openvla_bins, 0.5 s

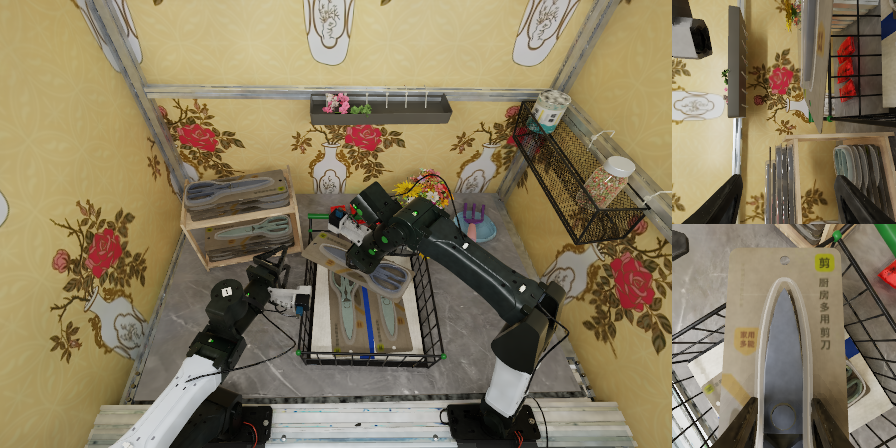R 45 82 768, -39 38 84, 56 -63 54, 38. L -121 85 760, 46 -63 63, -2 70 71, 67. Camera 884, 0 -64 -77

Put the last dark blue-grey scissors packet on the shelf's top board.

119 129 120 127 134 139 0 164 137 106 143 152 147 191
